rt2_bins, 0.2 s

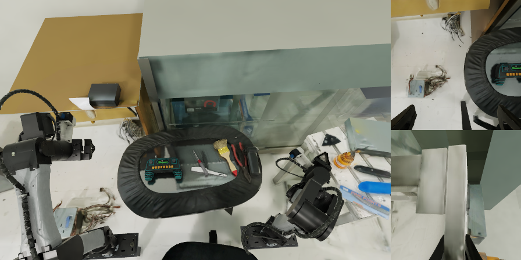R 271 -563 126, 74 -66 -13, 7 -13 99, 21. L 272 351 308, 48 1 -87, -2 -100 -2, 93. Camera -87 -35 978, 52 -1 -85, -6 -100 -2

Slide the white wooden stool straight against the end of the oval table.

0 141 145 128 127 129 121 255 128 128 128 128 128 128 0
